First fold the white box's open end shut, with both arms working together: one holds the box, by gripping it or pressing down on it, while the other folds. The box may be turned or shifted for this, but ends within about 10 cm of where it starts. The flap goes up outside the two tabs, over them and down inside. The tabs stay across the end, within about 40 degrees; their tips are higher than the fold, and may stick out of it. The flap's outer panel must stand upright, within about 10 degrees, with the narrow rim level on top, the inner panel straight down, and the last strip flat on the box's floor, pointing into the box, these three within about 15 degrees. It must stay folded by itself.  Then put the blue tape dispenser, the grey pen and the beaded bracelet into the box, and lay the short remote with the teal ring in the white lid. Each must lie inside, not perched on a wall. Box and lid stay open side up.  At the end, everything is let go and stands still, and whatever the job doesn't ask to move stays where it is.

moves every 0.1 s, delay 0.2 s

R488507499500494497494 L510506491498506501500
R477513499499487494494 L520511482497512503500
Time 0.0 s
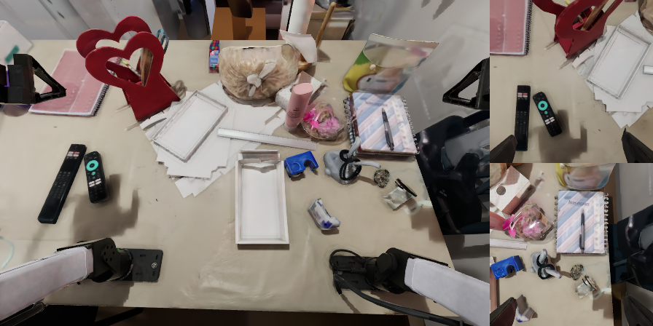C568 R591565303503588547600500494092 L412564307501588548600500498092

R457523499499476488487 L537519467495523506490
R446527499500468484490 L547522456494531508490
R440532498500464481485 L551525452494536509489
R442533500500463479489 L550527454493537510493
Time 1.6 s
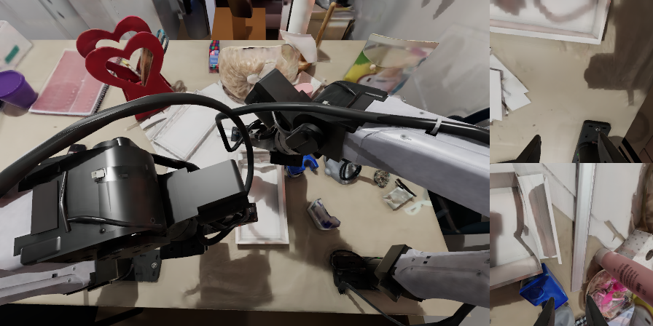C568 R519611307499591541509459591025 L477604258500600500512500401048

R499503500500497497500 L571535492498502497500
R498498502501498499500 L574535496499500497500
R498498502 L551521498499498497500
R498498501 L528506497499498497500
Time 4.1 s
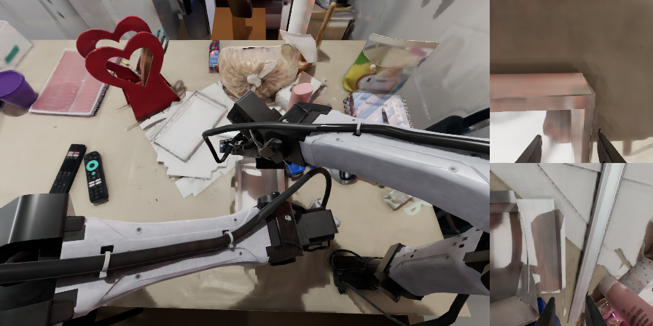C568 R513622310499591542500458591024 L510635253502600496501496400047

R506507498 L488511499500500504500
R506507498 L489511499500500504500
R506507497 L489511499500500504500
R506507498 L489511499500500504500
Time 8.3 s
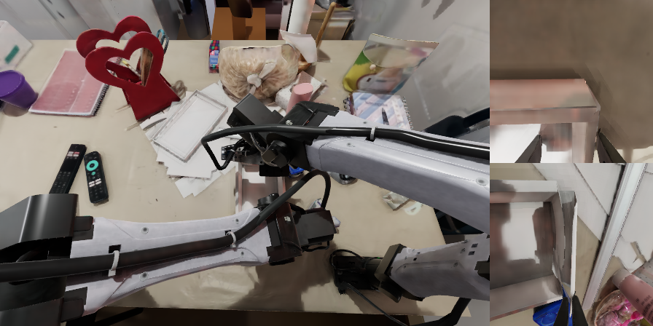C568 R515620302501594534500466594002 L510636253503600497502497400047

R500518482492500501499 L488511499499501505500
R500522483492500501499 L488511499499501505500
R502526482491500500499 L488511499499501505500
R502525485492500500499 L488511499499501505500
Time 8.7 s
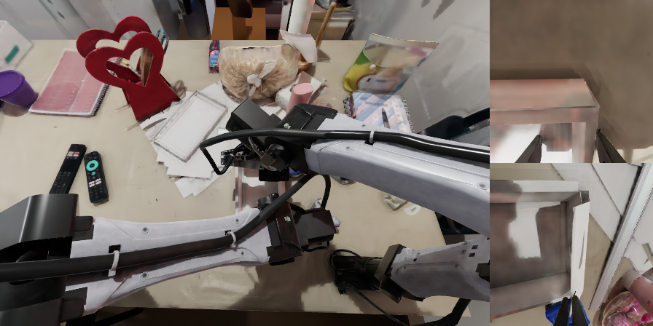C568 R515621299501595530499470595002 L510636254503600497502497400047

R502524487493500500499 L488511499499501505500
R502522488493500500499 L488511499499500505500
R502520488493500500498 L488511499499500505500
R502519489493500500499 L488511498499501505500
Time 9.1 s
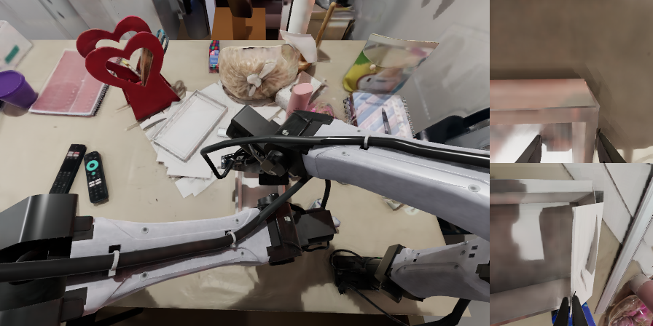C568 R515623297501596529499471596002 L510636254503600497502497400047

R502518489493500500499 L488511499499501505500
R502518489493500500499 L488511499499501505500
R502518489493500500499 L488511499499501505500
R502516490493500500499 L488511499499501505500
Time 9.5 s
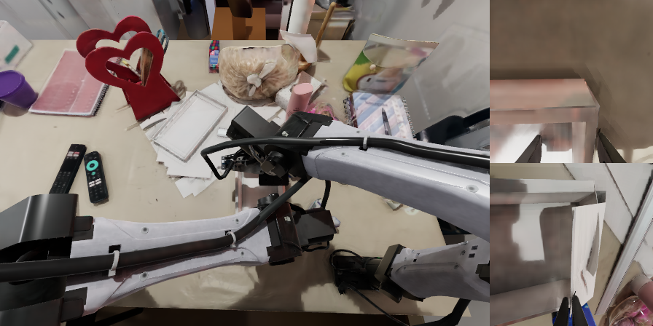C568 R515624297501596529499471596002 L510636254503600497502497400047

R502511493495500500499 L488511499499501505500
R502506496 L488511499499501505500
R502502500 L488511499499500505500
R502500501 L488511498499500505500
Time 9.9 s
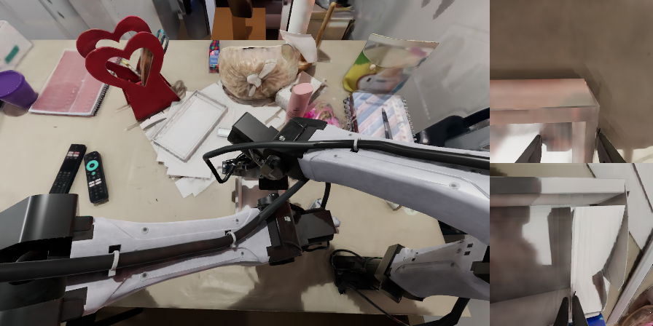C568 R515628294500597524499476597002 L510636254503600497502497400047

R502500502 L488511499499501505500
L488511499499501505500
R501500501500500499519 L488511499499501505500
R501500501500500499519 L488511499499501505500
R500499501500501499512 L488511499499501505500
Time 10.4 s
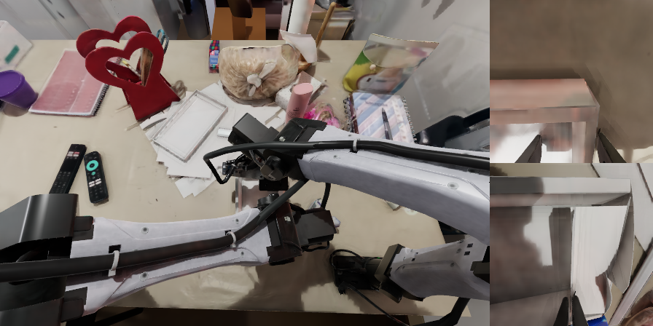C568 R515628294500597523499477597005 L510636254503600497502497400047

L488511499499500505500
R499498502 L488511499499500505500
R498497502 L488511499499501505500
R498489502498502501500 L488511498499501505500
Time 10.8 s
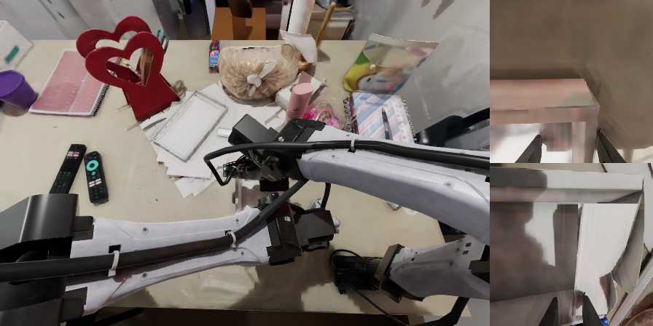C568 R515629293501598522497478597019 L510636254503600497502497400047

R498480502495502501500 L488511499499501505500
R494476504493502503500 L488511499499501505500
R492478506492502505500 L488511498499501505500
R492486507489501505506 L488511499499501505500
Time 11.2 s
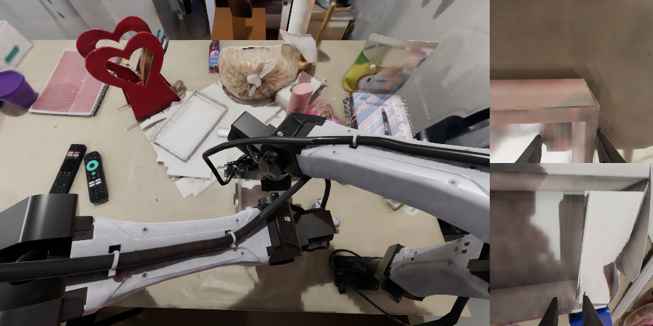C568 R517626293505598518497482598019 L510636254503600497502497400047

R493492508488500504506 L488511499499501505500
R492496515489499505514 L488511498499501505500
R492498519490498505511 L488511499499501505500
R492503520493498505509 L488511499499501505500
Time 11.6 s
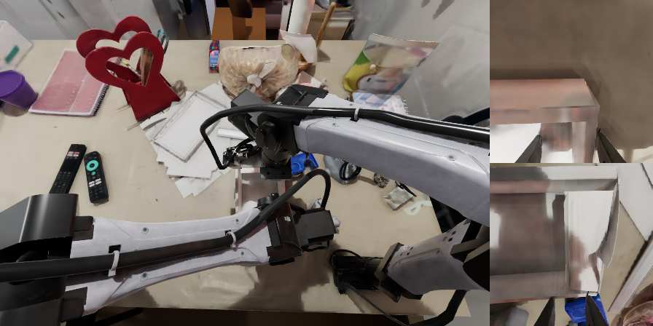C568 R516622295505600507500493600027 L510636254503600497502497400047

R493507520496498504505 L488511499499501505500
R494514512498498504500 L488511498499501505500
R495518508499498504500 L488511499499500505500
R496521505499498503500 L488511499499500505500
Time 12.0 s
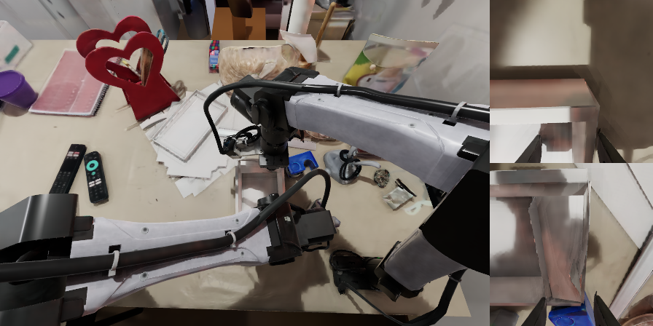C568 R516625301504600500501500600039 L510636254503600497502497400047

R501526501497499501500 L488511499499501505500
R502525503497499500500 L488511499499501505500
R502520507 L488511499499501505500
R502513510 L488511499499501505500
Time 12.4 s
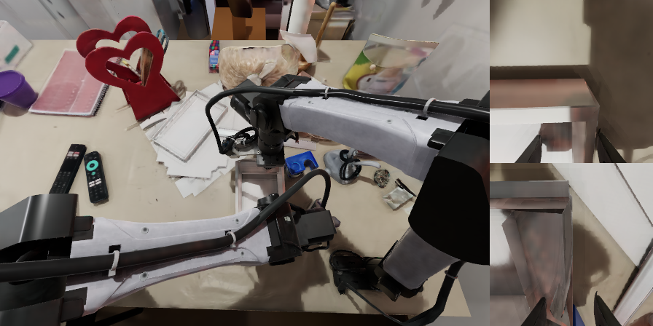C568 R514631303502600501500499600039 L510636254503600497502497400047

R501508512 L488511498499501505500
R498502513 L488511499499501505500
R495497513501499503500 L488511499499500505500
R495492505501499503500 L488511499499501505500
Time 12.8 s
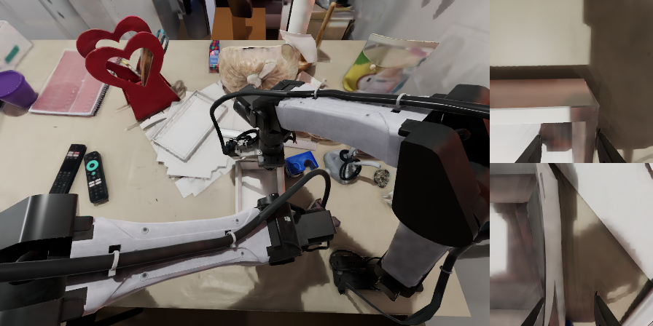C568 R516636305504600498500502600040 L510636254503600497502497400047

R496489497501499503500 L488511499499501505500
R496488490501499503500 L488511498499501505500
R497486483501499503500 L488511499499501505500
R497486481501500503500 L488511499499501505500
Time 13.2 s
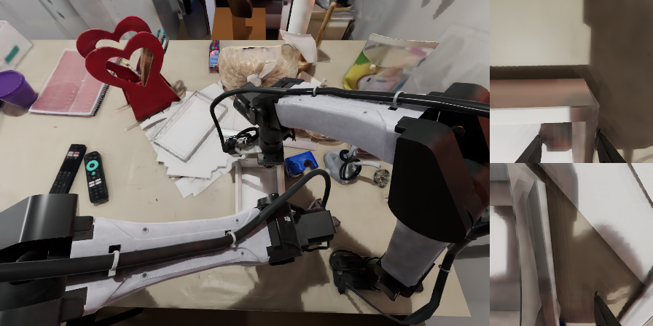C568 R515636306504600498500502600040 L510636254503600497502497400047

R495486481501500504500 L488511499499501505500
R496489485501501503500 L488511498499501505500
R497491488501501503500 L488511498499501505500
R496491491501501503500 L488511499499501505500
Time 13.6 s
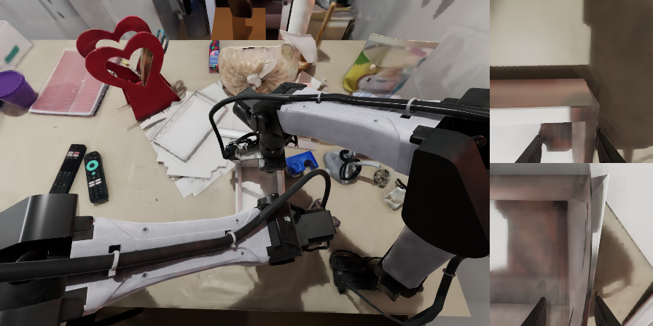C568 R516634301504600498498502600040 L510636254503600497502497400047

R496491492501501504500 L488511499499501505500
R496491493502501504500 L488511499499501505500
R496491492501501504500 L488511499499501505500
R496492492501500503500 L488511499499500505500
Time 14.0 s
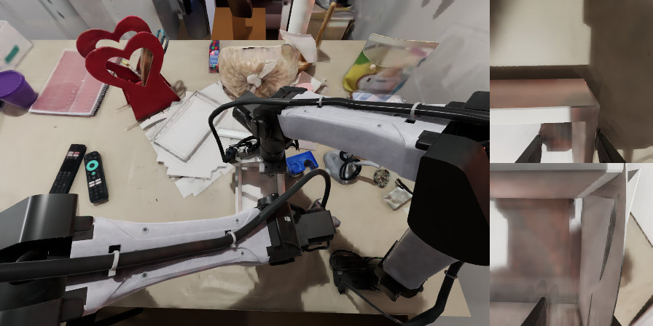C568 R516634299505600498499502600040 L510636254503600497502497400047

R496492493501500503500 L488511499499500505500
R496492494501500503500 L488511499499501505500
R496491495501500503500 L488511499499501505500
R496483500501500503500 L488511499499501505500
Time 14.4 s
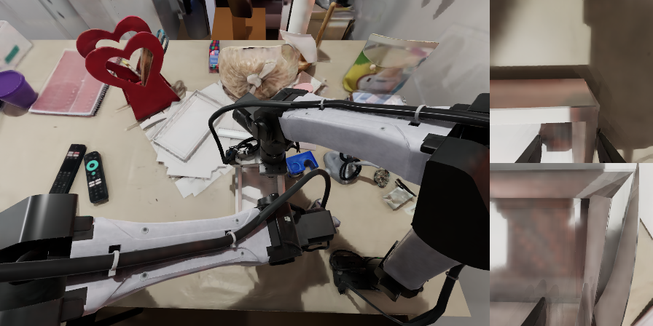C568 R516634299504600498499502600040 L510636254503600497502497400047

R496474504501500504500 L488511499499501505500
R495458508501500504500 L488511498499501505500
R493445510502500505500 L488511499499500505500
R491455509503500506500 L488511499499500505500
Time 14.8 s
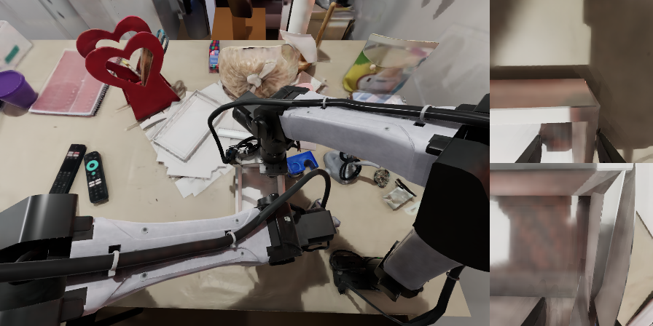C568 R517631298506600497499503600040 L510636254503600497502497400047

R491472509504500506500 L488511499499500505500
R495487506502500504500 L488511499499501505500
R497491504501500503500 L488511499499501505500
R496491505501500504500 L488511498499501505500
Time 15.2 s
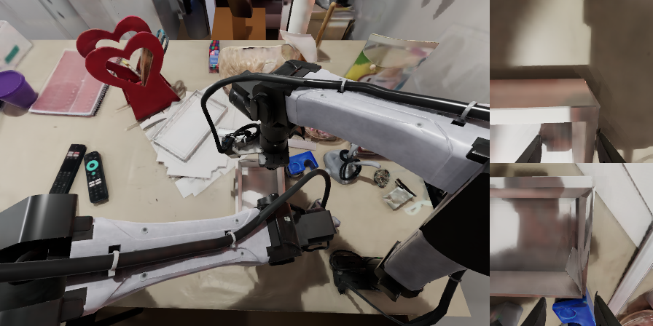C568 R515621299504600498499502600040 L510636254503600497502497400047

R496491505501500504500 L488511499499500505500
R497493504501500503500 L488511499499500505500
R499495503 L488511499499500505500
R500496501 L488511499499501505500
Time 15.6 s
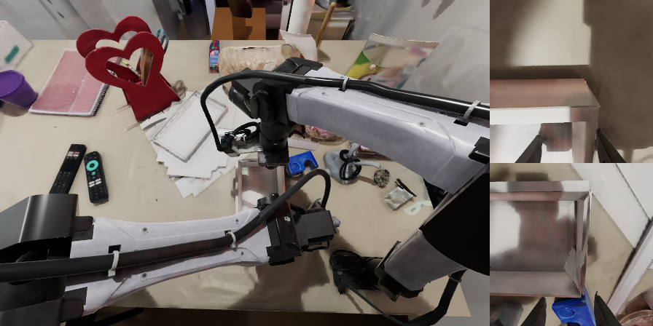C568 R515620300502600499500501600040 L510636254503600497502497400047

R500496501 L488511499499501505500
R500497500 L488511499499501505500
L488510498499500505500
L488511499499500505500
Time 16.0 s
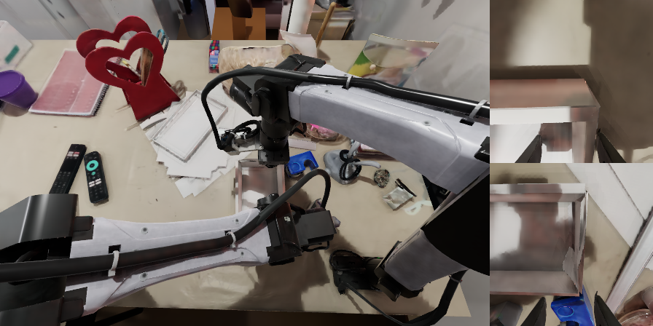C568 R514619300501600499499501600040 L510636254503600497502497400047

L488511499499500505500
L488511499499501505500
R500507501 L488511499499501505500
R500513501 L488511499499501505500
R501523500 L488511498499500504500
R504533498 L488511498499500505500
R507537495497500497500 L488511499499500505500
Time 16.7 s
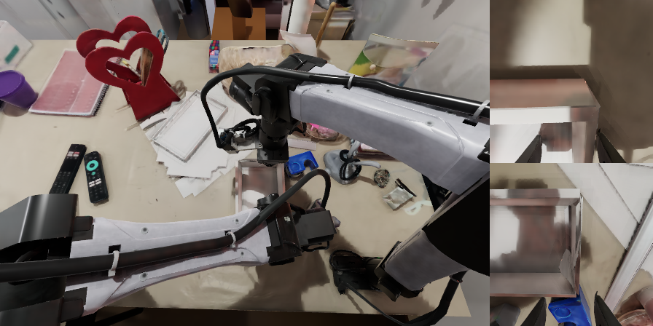C568 R513619302499600501499499600040 L510636254503600497502497400047

R507538493496500496500 L488511499499501505500
R507533490496499496500 L488511499499501505500
R507529488496500496500 L488511499499501505500
R507525486495500495500 L488511499499500505500
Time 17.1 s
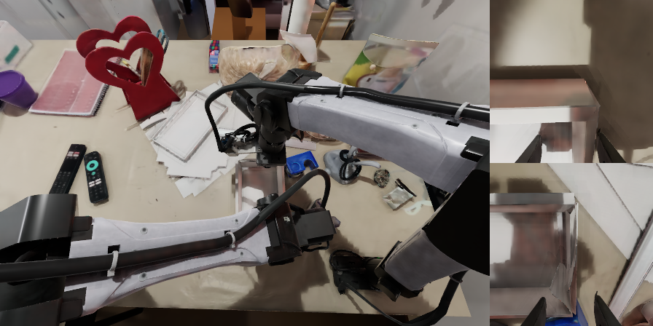C568 R513625302497600503499497600040 L510636254504600497502497400047

R505520486496500496500 L488511498499500505500
R504517488496500496500 L488511498499500505500
R505516488496500496500 L488511499499501505500
R504514488497500497500 L488511499499501505500
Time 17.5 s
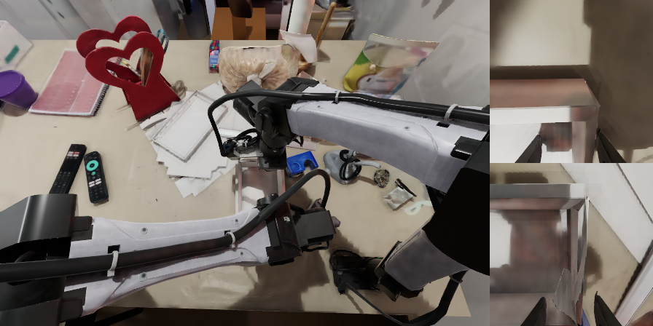C568 R514628301498600502499498600040 L510636254504600497502497400047

R504514486497500497500 L488511499499501505500
R503512487497500497500 L488511499499500505500
R501510488498500498500 L488511499499500505500
R501509490 L488511499499500505500
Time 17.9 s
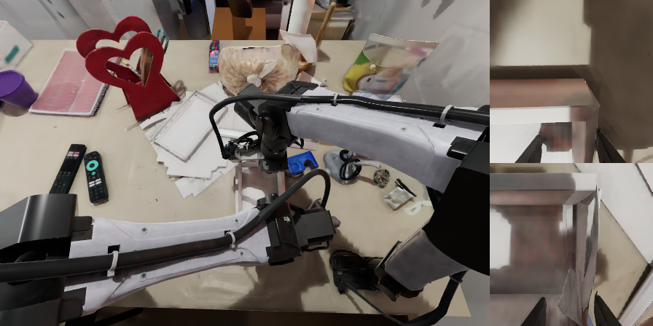C568 R515630300499600501499499600040 L510636254504600497502497400047

R501509490498501498500 L488510498499501505500
R501508491 L488511498499501505500
R501508491 L488511499499501505500
R501506493 L488511499499500505500
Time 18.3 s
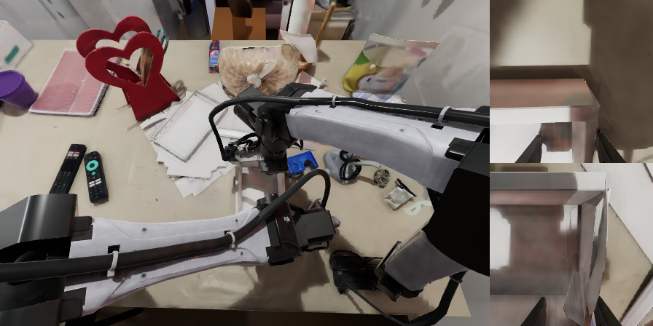C568 R515630299500600500499500600040 L510636254504600497502497400046

R501504496 L488511499499500505500
R501503496 L488511499499500505500
R501503497 L488511499499501505500
R501503497 L488511499499501505500
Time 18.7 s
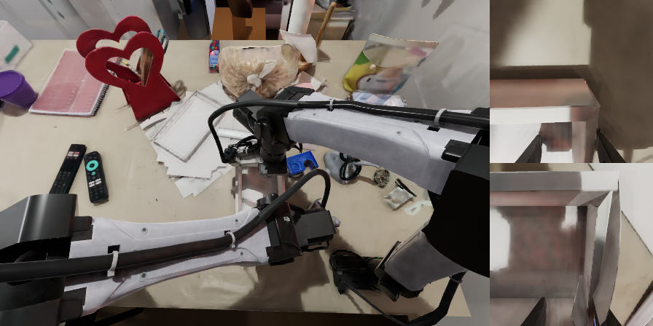C568 R515631298500600500500500600040 L510636254504600497502497400046

R501503497 L488511499499501505500
R501503497 L488511498499500505500
R500502497 L488511498499500505500
R500502498 L488511499499500505500
R500501498 L488511499499501505500
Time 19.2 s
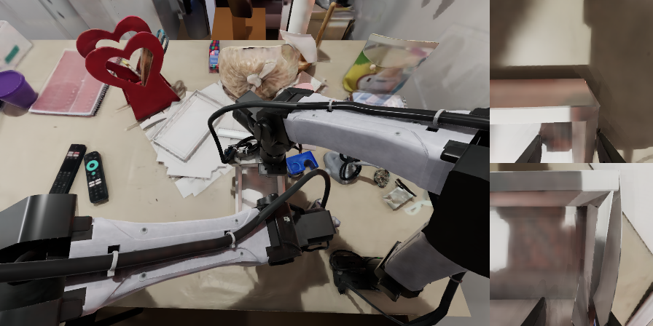C568 R515632298501600501500499600040 L510636254504600497502497400046

R500501498 L488511499499501505500
R500501498 L488511499499501505500
R500501498 L488511499499500505500
R500501498 L488511499499500505500
R500501498 L488510498499500505500
L488511498499501505500
L488511499499501505500
L488511499499501505500
L488511499499500505500
L488511499499500505500
L488511499499500505500
R500501500 L488511499499501505500
R500500501 L488511499499501505500
R500493504 L488511498499501505500
R500487506 L488511498499500505500
R499475508 L488511499499500505500
R495466511 L488511499499500505500
R492462515502500503500 L488512499499500505500
R490461519504500504500 L488513499499500505500
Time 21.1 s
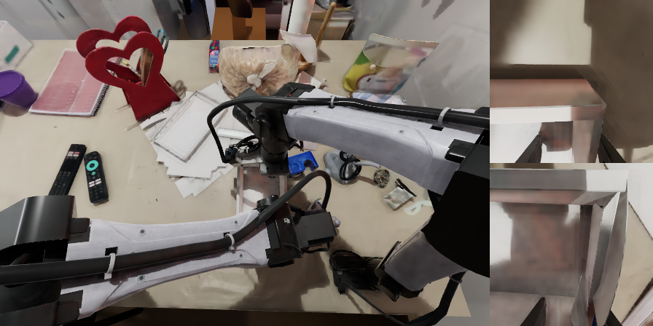C568 R516628297504600497500503600040 L511635253504600497501497400046

R510472519505491505516 L489511499499500505500
R532483520507482505516 L489511499499500505500
R552490518507474503526 L489511499499500505500
R559490522509470504518 L489511499499500505500
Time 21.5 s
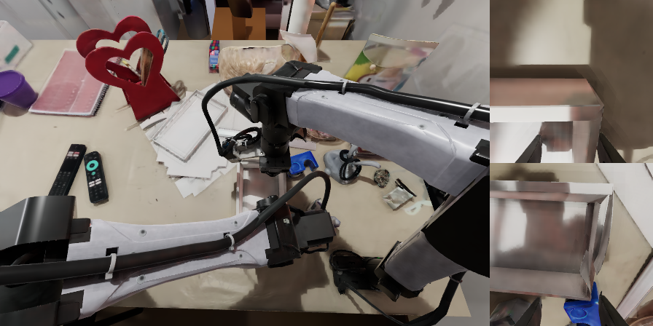C568 R517621295503600492496508600052 L510636253504600497501497400046

R540491521509475503509 L489511499499500505500
R521491518508483501500 L489511500499500505500
R507491518508490501500 L489511500499500505500
R505491517509495501500 L489511499499501505500
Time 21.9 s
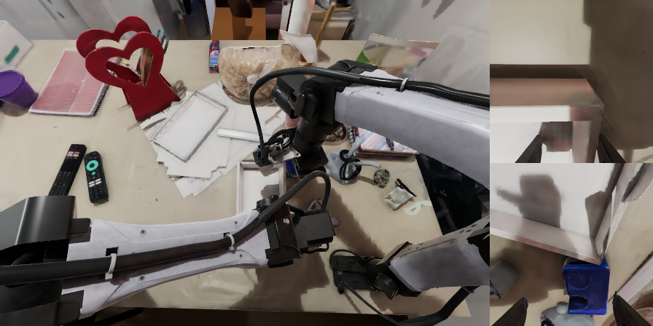C568 R532621296502600492475509596073 L510636253504600497501497400046

R504491517509497501500 L489511499499501505500
R504490517508498500500 L489511499499500505500
R506490514507500499500 L489511499499500505500
R505493513506500499500 L489511499499500505500
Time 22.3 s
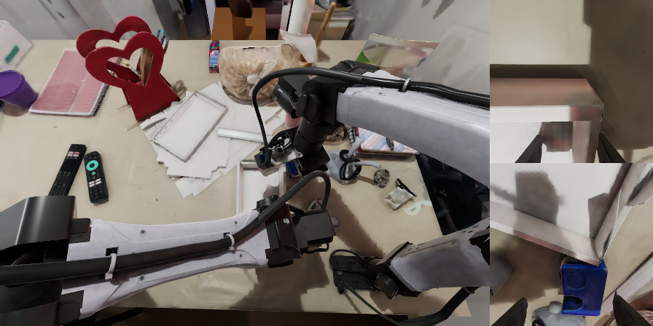C568 R532621297501600493468507595073 L510636253504600497501497400046

R502493511505501500500 L489511499499501505500
R500495508503501500500 L489511499499501505500
R499496505 L489511499499500505500
R499498503 L489511499499500505500
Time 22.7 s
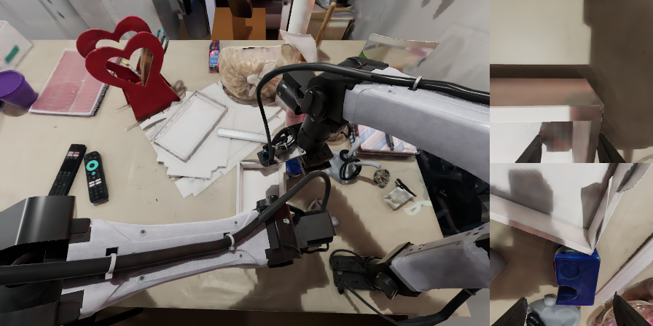C568 R534619299502600497468503595073 L510636253504600497501497400046

L489511499499500505500
L489511499499501505500
L489511499499501505500
L489511499499500505500
L489511499499500505500
R501513497 L489511499499500505500
R502526494500502500500 L489511499499500505500
R503541492498502499500 L489511499499500505500
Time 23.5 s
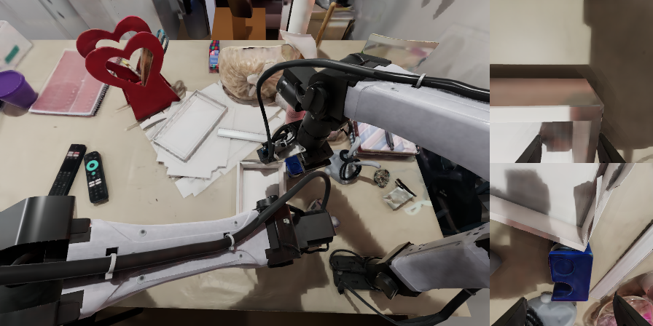C568 R533619301501600500468500595073 L510636253504600497501497400046

R504549490496502497500 L489511499499500505500
R504537491495501497500 L489511500499500505500
R506527487493501496500 L489511499499500505500
R507521486494500496495 L489511499499501505500
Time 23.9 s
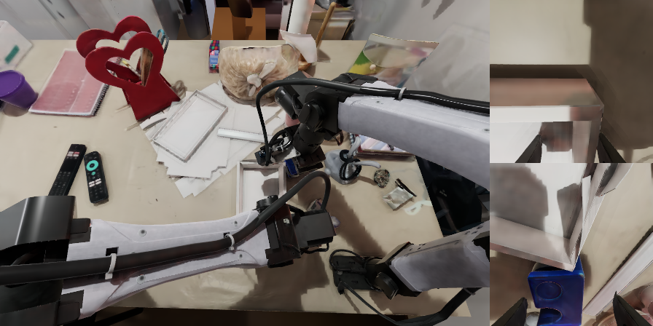C568 R532627303498600505469495595073 L510636253504600497501497400046

R507521486494500496495 L489511499499501505500
R507521487494500496500 L489511499499500505500
R506520488494500496500 L489511499499500505500
R506520488494500496500 L489511499499500505500
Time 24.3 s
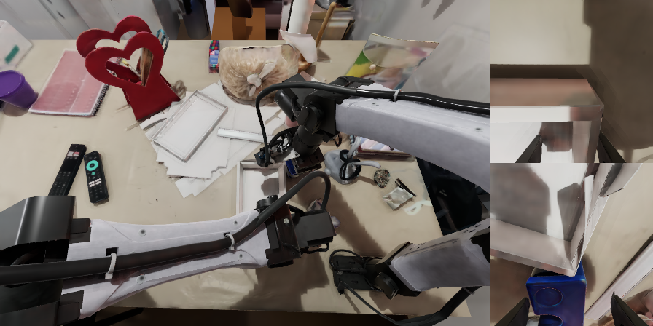C568 R532627303498600504469495595070 L510636253504600497501497400046

R506520488494500496500 L489511499499500505500
R506520488494500496494 L489511499499500505500
R506520488494500496494 L489510499499500505500
R506520488494500496500 L489511499499500505500
R506520489495500496500 L489511499499500505500
R506520489495500496500 L489511499499500505500
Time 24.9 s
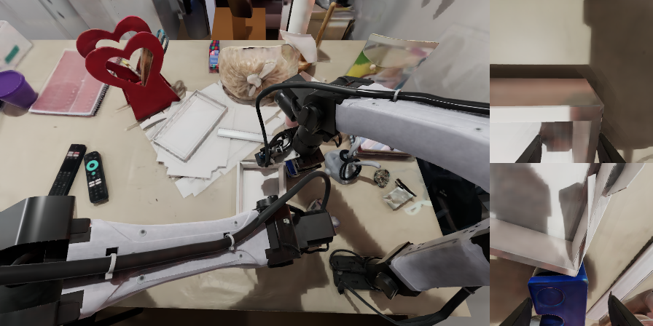C568 R532628303498600504470496595065 L510636253504600497501497400046

R506520489495500496500 L489511500499500505500
R506520489495500496470 L489511499499500505500
R506520489495500496470 L489511499499501505500
R505520491495500497486 L489511499499501505500
R504519492496500497500 L489511499499500505500
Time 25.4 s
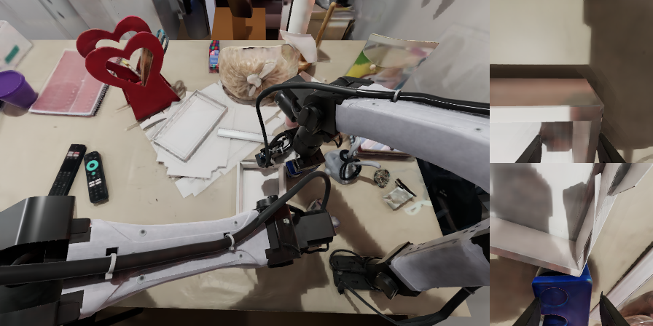C568 R533628302498600502470497595043 L510636253504600497501497400046

R504519492496500497500 L489511499499500505500
R504519492496500497500 L489511499499500505500
R505519492496500497500 L489511499499500505500
R505519492496500496500 L489511499499500505500
R505519492496500496500 L489511499499500505500
R505519492496500497500 L489511499499500505500
R504519492496500497500 L489511499499500505500
R505519492496500496500 L489511499499500505500
R505519492496500496500 L489511500499500505500
R505519492496500497500 L489511499499500505500
R504512492496500497500 L489511499499501505500
R504504493496500496500 L489511499499501505500
R504499493496500497500 L489511499499500505500
R503493495497500497500 L489511499499500505500
R501495498 L489511499499500505500
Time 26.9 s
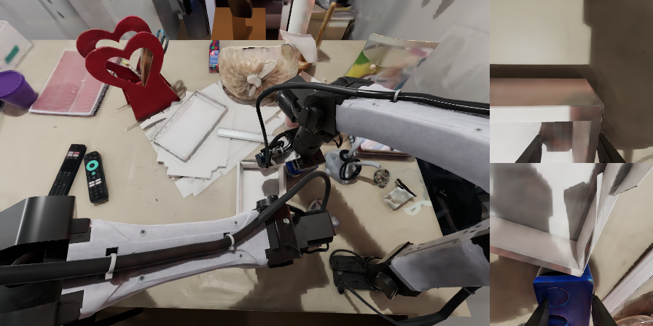C568 R533627301499600502470498595035 L510636253504600497501497400046

R500498499 L489511499499500505500
R500501498499500499540 L489511499499500505500
R501502497498500499540 L489511499499500505500
R501502497498500499528 L489511499499500505500
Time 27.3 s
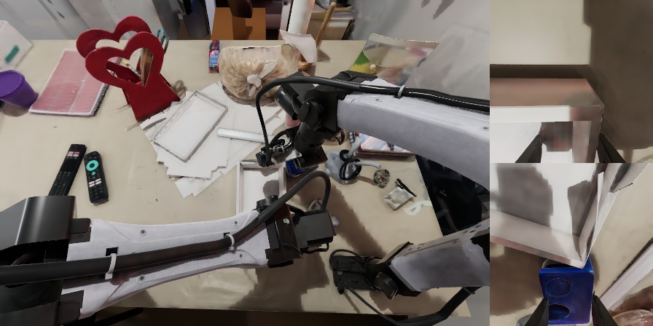C568 R533625301500600501470499595045 L510636253504600497501497400046

R501502497499500499510 L489511499499500505500
R500503498 L489511499499500505500
R500503498 L489511499499500505500
R500503498 L489511499499500505500
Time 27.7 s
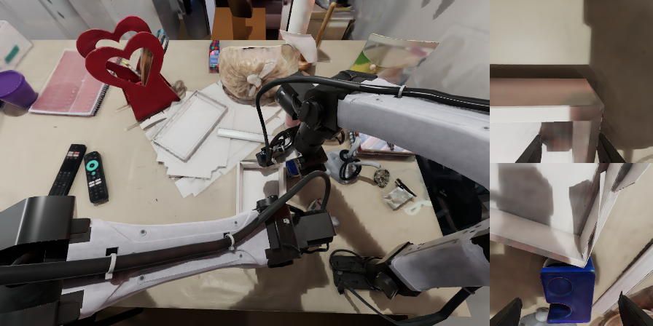C568 R533625301500600500470500595083 L510636253504600497501497400046

R500503498 L489511500499500505500
R500507498 L489511500499500505500
R501511498 L489511499499501505500
R502516497 L489511499499501505500
R503521495497500498500 L489511499499500505500
R504522494497499498500 L489511499499500505500
R504521494497500498500 L489511499499500505500
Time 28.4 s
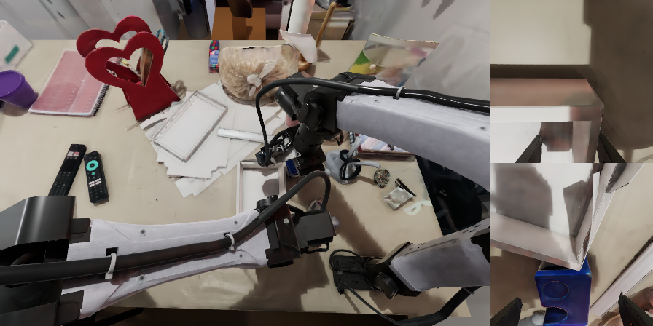C568 R533627302500600501470498595084 L510636253504600497501497400046

R504515494 L489511499499501505500
R503511494 L489511499499501505500
R503508495 L489511499499500505500
R503508495 L489511499499500505500
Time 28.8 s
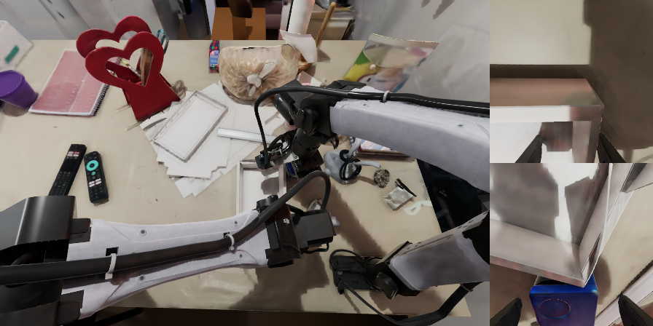C568 R533631301500600500470500595084 L510636253504600497501497400046

R503508495 L489511499499500505500
R503508495 L489511499499501505500
R502506496 L489511499499500505500
R501503498 L489511499499500505500
L489511499499500505500
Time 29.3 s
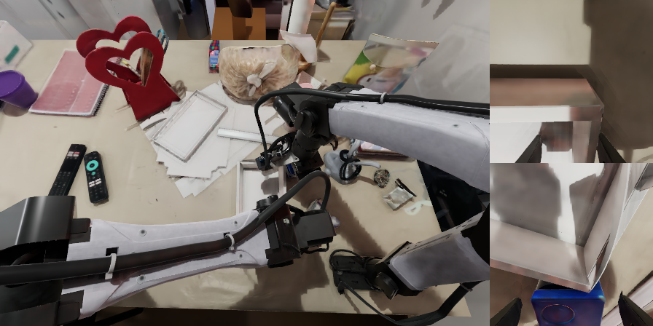C568 R534632301501600499470501595084 L510636253504600497501497400046

L489511499499500505500
L489511499499500505500
R500500500500499500460 L489511499499500505500
R500500500500499500460 L489511500499500505500
R500500500500500500472 L489511500499500505500
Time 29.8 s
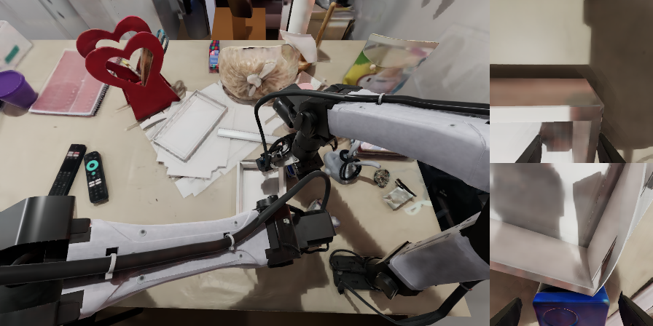C568 R534633300502600499470502595073 L510636253504600497501497400046

R500500499500500500484 L489511499499501505500
R500500499500500500485 L489511499499501505500
R500500499500500500485 L489511499499500505500
L489511499499500505500
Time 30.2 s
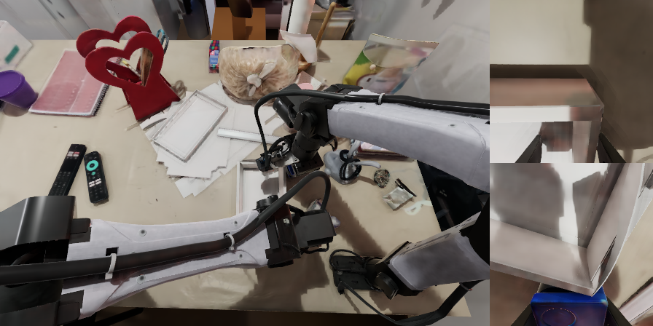C568 R534633300502600499470502595051 L510636253504600497501497400046

L489511499499500505500
R503497501 L493497500499501505500
R505494502 L496484500499501505500
R506479504 L501459501499501504500
R506463507 L513434503
R497446510503504502490 L500430511502498493500
R485434515508509505490 L477438517503495491500
